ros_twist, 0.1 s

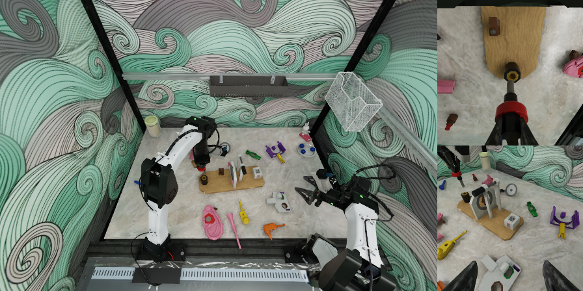R 230 -276 193, 66 66 -36, 71 -71 -1, 71. L 338 149 172, -2 2 -100, -98 -19 1, 20. Camera -132 66 861, 65 1 -76, 1 -100 0

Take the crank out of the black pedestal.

right_twist: {linear: {x: 0.000, y: 0.000, z: 0.000}, angular: {x: 0.00, y: 0.00, z: 0.00}}
right_gripper: {position: 0.071}
left_twist: {linear: {x: 0.043, y: 0.050, z: 0.065}, angular: {x: -0.72, y: -0.30, z: 0.12}}
left_gripper: {position: 0.000}
